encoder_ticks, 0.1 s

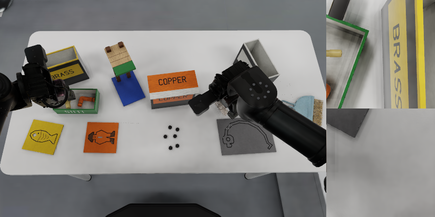R joints -49 -39 66 -93 42 17 86, 479 -210 39, 8 -14 -99, 85 53 0, 75. L joints -34 43 -23 -80 116 60 75, 489 350 51, 23 9 -97, 34 -94 0, 18. Camera 145 8 848, 37 -1 -93, 0 -100 1
1487,1606,2796,993,2527,2242,3031,75,1664,2535,1790,1139,3371,2736,2897,18

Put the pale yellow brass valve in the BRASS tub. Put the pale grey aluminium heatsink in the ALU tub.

1494,1525,2727,919,2451,2199,2969,61,1666,2576,1836,1088,3420,2767,2868,5
